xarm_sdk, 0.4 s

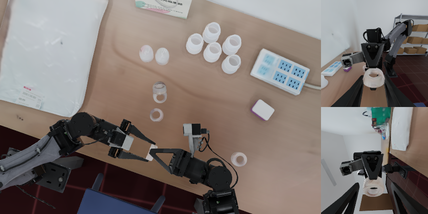R 184 -32 255, 6 100 -2, -4 -2 -100, 71. L 182 -11 261, -7 -100 -1, -100 7 2, 44. Camera 208 -39 1412, 8 3 -100, 33 -94 0
right.set_servo_cartesian([183.8, -31.9, 254.7, -91.3, 2.4, -3.4])
right.set_gripper_position(658)
left.set_servo_cartesian([181.6, -11.2, 260.6, 121.7, -88.4, -35.6])
left.set_gripper_position(408)

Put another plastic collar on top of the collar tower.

right.set_servo_cartesian([183.8, -31.9, 260.9, -90.5, 1.0, -3.4])
right.set_gripper_position(669)
left.set_servo_cartesian([182.8, -12.0, 263.0, 128.4, -88.6, -42.4])
left.set_gripper_position(308)
